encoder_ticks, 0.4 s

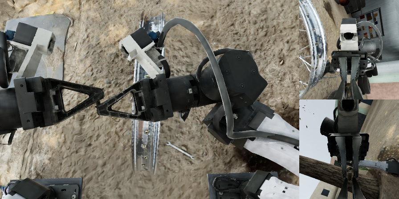R joints 47 77 60 30 -55 83, 156 60 559, -23 97 13, 28 19 -94, 6. L joints -27 54 70 -31 49 -60, 176 77 569, 23 -96 -16, -28 -22 93, 9. Camera 60 -1 870, 33 -2 -94, -3 -100 1
2578,2929,2734,2387,1419,2989,6,1735,2667,2849,1697,2602,1361,9

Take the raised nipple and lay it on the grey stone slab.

2578,2929,2734,2387,1419,2991,28,1735,2668,2852,1691,2602,1361,0
